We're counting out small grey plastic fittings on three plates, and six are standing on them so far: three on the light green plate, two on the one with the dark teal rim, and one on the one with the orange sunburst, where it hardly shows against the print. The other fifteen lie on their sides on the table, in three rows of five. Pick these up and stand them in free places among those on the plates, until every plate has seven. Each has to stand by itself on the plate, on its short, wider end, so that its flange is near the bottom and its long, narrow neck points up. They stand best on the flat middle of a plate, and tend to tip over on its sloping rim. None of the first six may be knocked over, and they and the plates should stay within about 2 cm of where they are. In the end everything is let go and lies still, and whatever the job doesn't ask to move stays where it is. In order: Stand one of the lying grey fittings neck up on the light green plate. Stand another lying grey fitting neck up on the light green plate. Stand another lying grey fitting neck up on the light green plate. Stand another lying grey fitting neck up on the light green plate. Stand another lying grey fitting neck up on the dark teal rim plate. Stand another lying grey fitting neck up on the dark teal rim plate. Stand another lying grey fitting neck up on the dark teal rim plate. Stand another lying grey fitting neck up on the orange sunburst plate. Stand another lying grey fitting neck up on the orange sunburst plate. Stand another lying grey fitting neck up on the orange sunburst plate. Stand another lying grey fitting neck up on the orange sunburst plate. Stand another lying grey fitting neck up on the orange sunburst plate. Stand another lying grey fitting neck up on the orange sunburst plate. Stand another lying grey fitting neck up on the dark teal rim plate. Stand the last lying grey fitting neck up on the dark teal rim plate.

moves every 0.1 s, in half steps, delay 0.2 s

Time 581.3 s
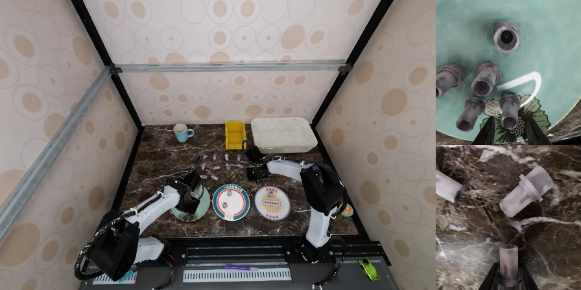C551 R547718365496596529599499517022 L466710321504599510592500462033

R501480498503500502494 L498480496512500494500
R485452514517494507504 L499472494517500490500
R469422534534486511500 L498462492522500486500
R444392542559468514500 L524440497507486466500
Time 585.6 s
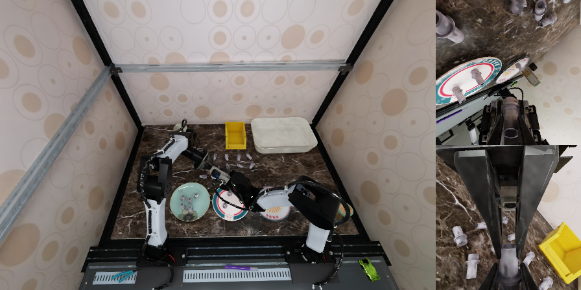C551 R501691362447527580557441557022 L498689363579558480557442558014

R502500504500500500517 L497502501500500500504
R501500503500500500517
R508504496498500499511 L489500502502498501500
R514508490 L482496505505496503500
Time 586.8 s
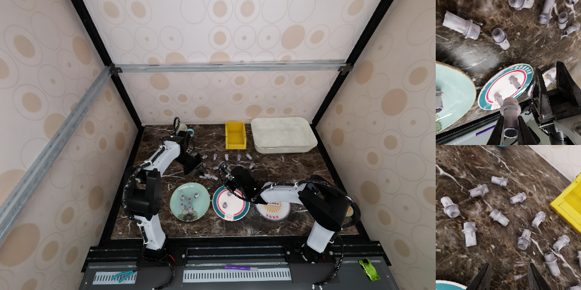C551 R512700365462556574572468561038 L484690353556582494579449534014

R526596533416560502500 L445532425567550568500
R522606520423552498500 L455534442559548558500
R514594507440538495500 L471536472544538545500
R505576503456526496500 L483536486532530534500
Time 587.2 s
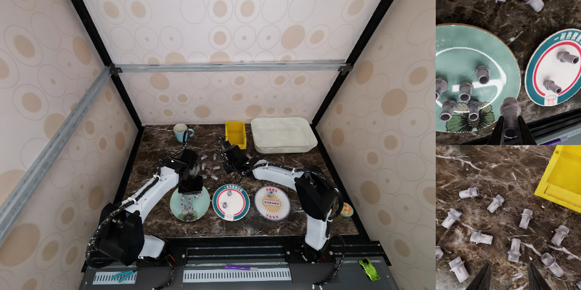C551 R512697377474571565591494542038 L478693334529595508596471498014

R506560492469514496500 L490520510524516522500
R506550485476506496500 L494506520519506511500
R510544482482502495500 L495496525518500505500
R507542486485500494500 L496496524516498501500
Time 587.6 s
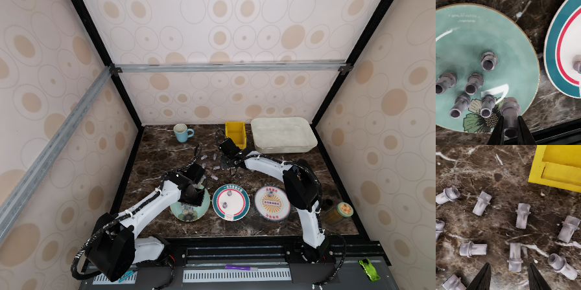C551 R512704382483583554597503526038 L475699326513598515596491475014

R505538489487498494500 L498496520516498501500
R504538491487498494500 L499496519514498500500
R504534491489498495500 L499496516512498501500
R503524492492498497500 L499494512507498500500
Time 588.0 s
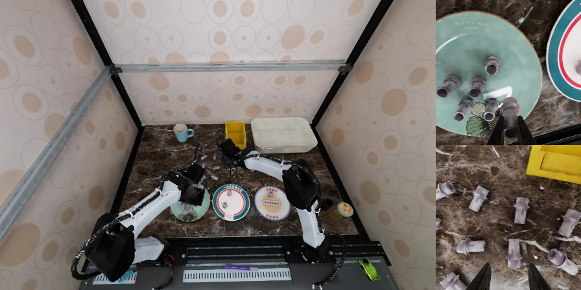C551 R512705381485585551597503524038 L475699327512598518596493474014

R502510494 L501498506
R498500499
hold
hold
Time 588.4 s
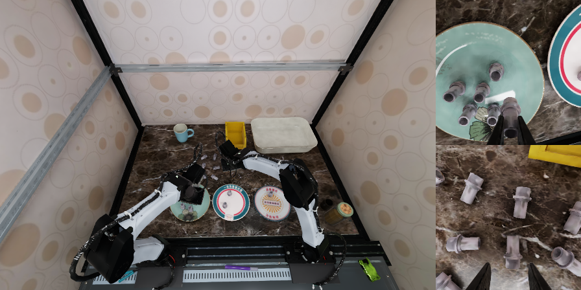C551 R513709380486587547597502525038 L475699329512597522596494474014

hold
R502508501499500497500 L500520500491500506500
R502520504497502498500 L502540504482500512500
R504530505495502497500 L504556505475500515500
R505538506493504495500 L506556509475500515500
R505536503496502495500 L508528513487500508500
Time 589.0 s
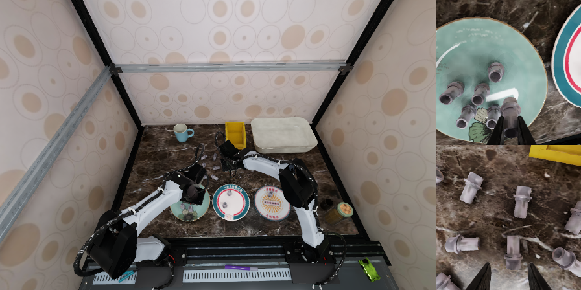C551 R513710380486587547597502525038 L474703329508598517597496474014

R501530503496502495500 L510506514
R499520502 L508494510
R498516503 L504494508
R499510502 L503496507
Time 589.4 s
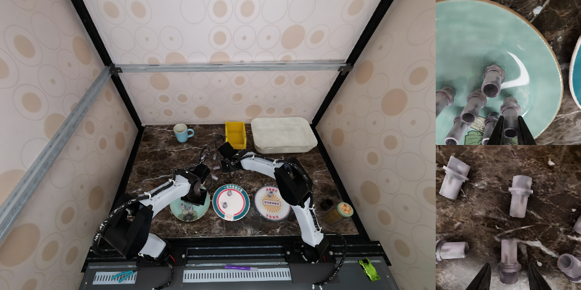C551 R513716380489589544597500524038 L475708329503600509597499474014

R499506502 L503496507
R499504502 L502508501493500503500
R499504502 L495520494488500506500
R499504502 L492524490487500508500
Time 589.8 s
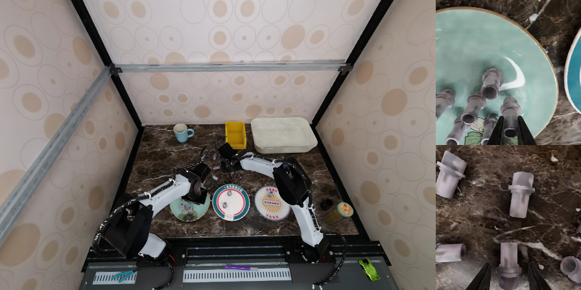C551 R513717380489590543597500524038 L475708330504599510597499474014

R499504502 L492520487489500505500
R501504503500502500477 L494510491493500503520
R501504503500502500477 L496504492496500502520
R501502503500502500488 L496498492497500501514
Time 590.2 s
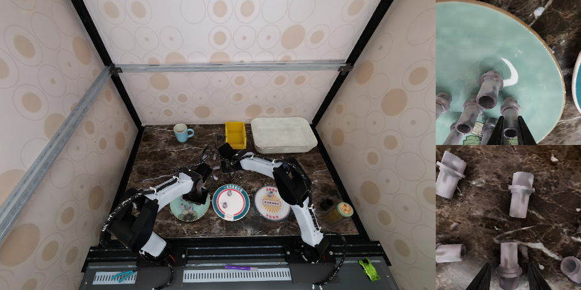C551 R513717380489590543597500524038 L475710330501600506597500474014

R499500502500500500494 L496492492501500498500
R501490503502500501494 L495482494505500496500
R499480502503500502494 L495472494509500494500
R465440505515484517504 L502452490513498485500
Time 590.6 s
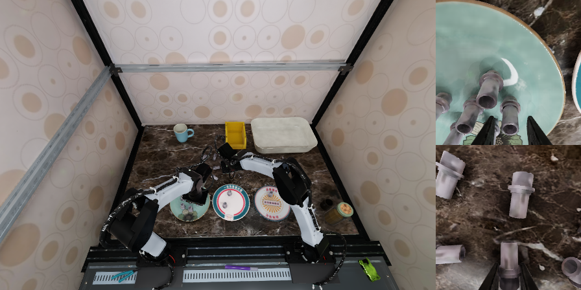C551 R513717380489590543597500523022 L475710330502600506597500474033

R430402510523466533500 L507440483513498477500
R422366492535442551500 L528420488496488453500
R425334475544422562500 L548406497476478432500
R438322449558406567500 L560402544453466416514
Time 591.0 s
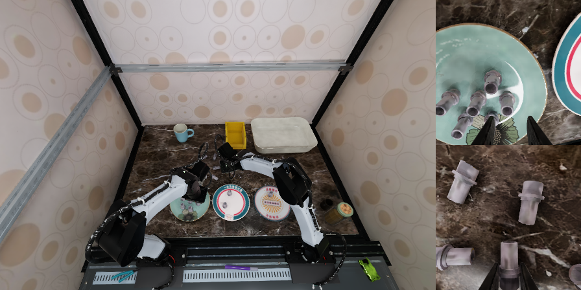C551 R510716381482587545596505529022 L477701331510598516597494474033

R438320445571396569500 L568398584442458408514
R450354436579396562500 L570424607433464407508
R454382426582398554500 L568444608430468408500
R460412431576410545500 L566466584435478418500
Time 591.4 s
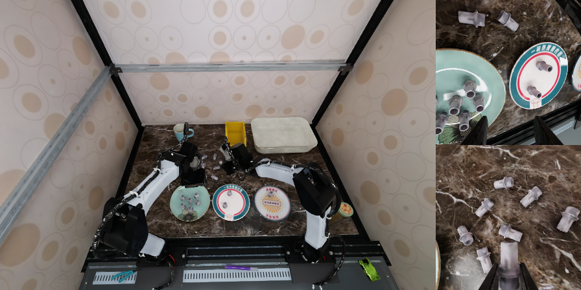C551 R505700372442568545574520565022 L483687344542590508591458498046

R466424437570422539500 L560478568441484427500
R475432458556442532500 L551492535451492444500
R483450471543456525500 L543500515461496458500
R489460480531470519500 L543504491469502471500
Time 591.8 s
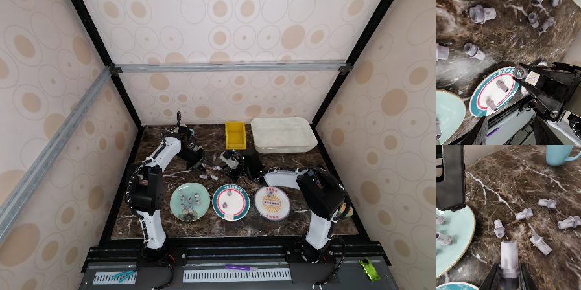C551 R502696364417546532541510591022 L490686363570571493570434525047

R493474483521480512500 L546506483476506481500
R495486482512486508500 L540500481483506486500
R497490483508488506500 L529494483487504486500
R499492484507490505500 L515488489489502488500
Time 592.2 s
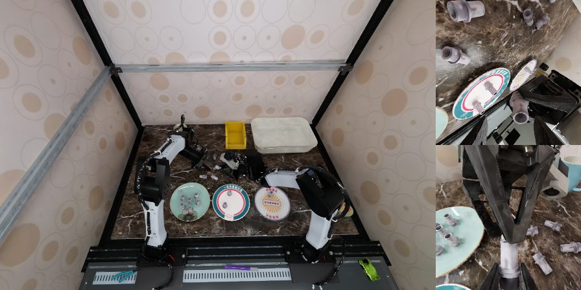C551 R501692363411536528530500595022 L495690364576563485564431533047

R499494484505490503500 L507488493491500489500
R501494488503494502500 L506490492491500489500
R500492493 L506492492491500489500
R501492496 L503494492491500492500
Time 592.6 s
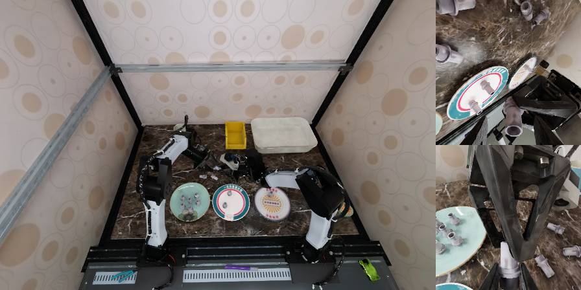C551 R500692362409534525526499596022 L498689363577562483564430533047

R501492498 L503498495495500494500
R500490500 L502498497
R502492501
R502492501
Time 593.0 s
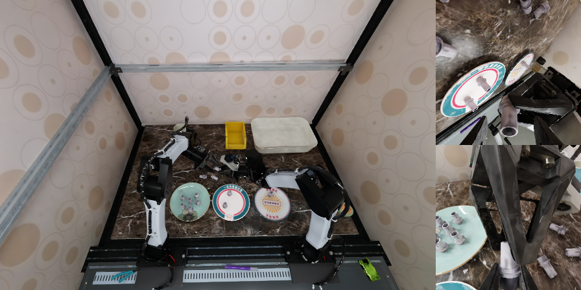C551 R500692361409534524525499597022 L499689362579558480561430536047

R502492501
R502492501
R500492500
R500492500
R502492501
R502496501
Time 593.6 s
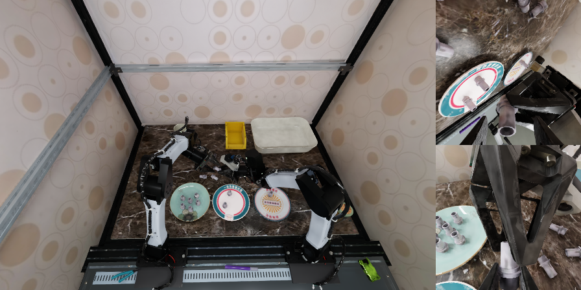C551 R500692361409534524525499597022 L499688362579558480561429535047

hold
R500502500
hold
L498500499500500500462
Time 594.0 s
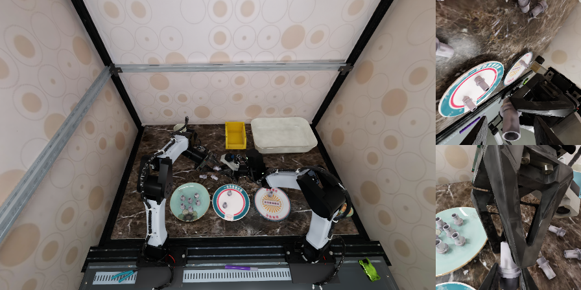C551 R500691361409533524525498597022 L499688362579558480561429535047

R499502502 L498500499500500500462
L498500499500500500479
L500500500500500500495
L498500499500500500495
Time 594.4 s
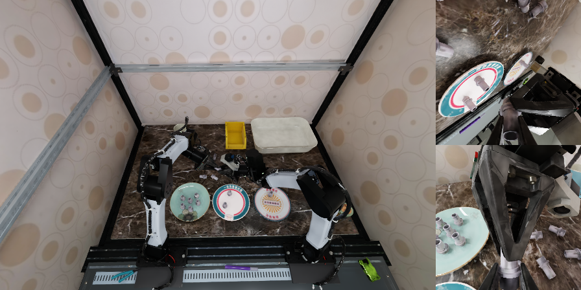C551 R500691361409533524525498597022 L499688362579557480561429535015

L498500499500500500495
R499502502500500500517 L498500499500500500504
R499502502500500500517
R509504501498502499511 L491496503503498502500
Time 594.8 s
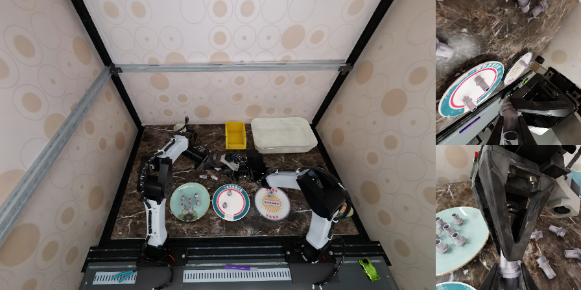C551 R500691361409533524525498597024 L499689362579557480560429535015

R518508498 L483492507505496503500
R548538497489510480500 L456498511521498515500
R575566494479518464500 L430502513538500529500
R588566503478522448500 L413500503562510548500
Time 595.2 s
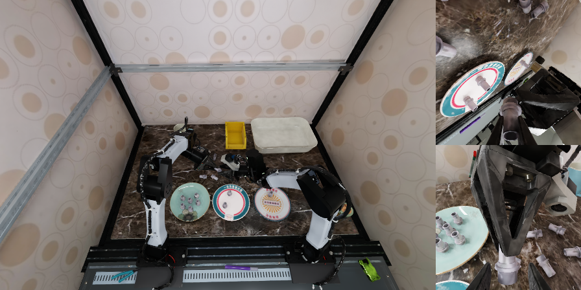C551 R502692361409534525526499597037 L498689362579558480561429536015

R594564509476522437500 L405494500577520561500
R596558523475518427500 L397496487585530574500
R596546537474514421500 L388504479586534584500
R589540554474510421500 L385520462577538590500
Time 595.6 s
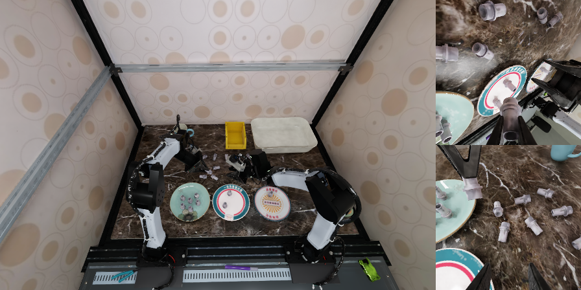C551 R512698362420552529535501594037 L487690360569572490572434522015

R584556558469506422500 L390526455568540591500
R571586549464502429500 L411534460555540582500
R560598537462498435500 L425538468545536572500
R541588519467496450500 L452536489530530555500
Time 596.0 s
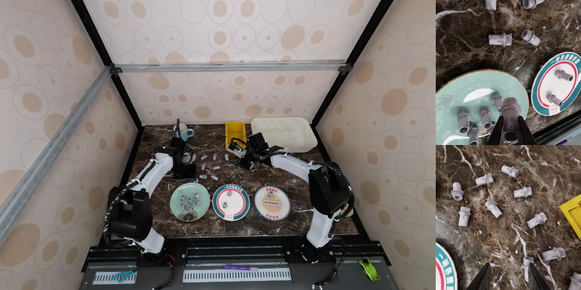C551 R522696378445577533543491590037 L470693348533594511594469483015

R523570513475494463500 L473532501520524541500
R518552495480494476500 L486514520518514527500
R515540486484496484500 L491504523516506516500
R514536480486496488500 L493496524512502511500
